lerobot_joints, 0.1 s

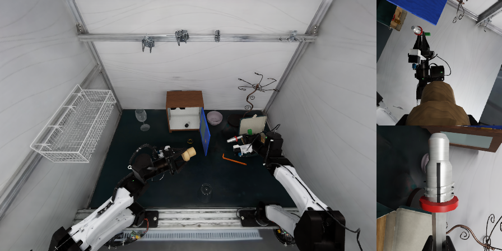R joints -1 61 38 -3 -19 -107, 353 -251 209, 86 32 -41, 33 27 90, 12. L joints -35 43 26 17 29 -115, 203 71 281, 45 -89 0, 38 19 91, 54. Camera -130 65 883, 64 -1 -77, -1 -100 1
{"right_j1.pos": -0.6, "right_j2.pos": 61.3, "right_j3.pos": 38.4, "right_j4.pos": -3.0, "right_j5.pos": -19.4, "right_j6.pos": -106.8, "right_grip.pos": 12, "left_j1.pos": -34.6, "left_j2.pos": 43.3, "left_j3.pos": 25.5, "left_j4.pos": 17.4, "left_j5.pos": 29.0, "left_j6.pos": -114.7, "left_grip.pos": 57}

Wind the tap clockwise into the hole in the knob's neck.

{"right_j1.pos": 10.6, "right_j2.pos": 51.1, "right_j3.pos": 22.8, "right_j4.pos": 34.4, "right_j5.pos": -17.6, "right_j6.pos": -93.1, "right_grip.pos": 0, "left_j1.pos": -34.6, "left_j2.pos": 43.3, "left_j3.pos": 25.5, "left_j4.pos": 17.4, "left_j5.pos": 29.0, "left_j6.pos": -114.7, "left_grip.pos": 13}
